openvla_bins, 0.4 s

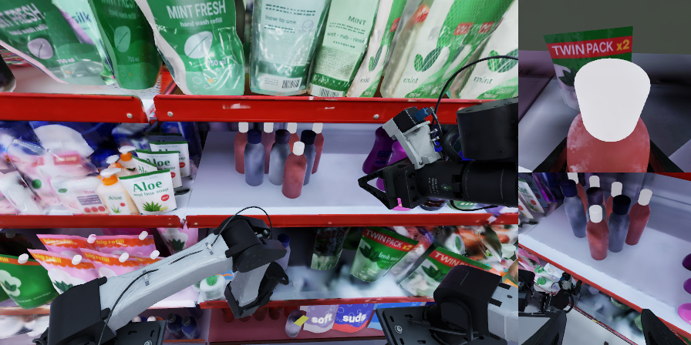R 227 8 435, -42 -3 90, 87 -31 40, 70. L -21 276 800, -12 -41 90, 99 -5 11, 61. Camera 831, 3 -77 -64

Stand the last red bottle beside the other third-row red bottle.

128 129 128 128 128 128 190 130 115 115 129 129 127 132
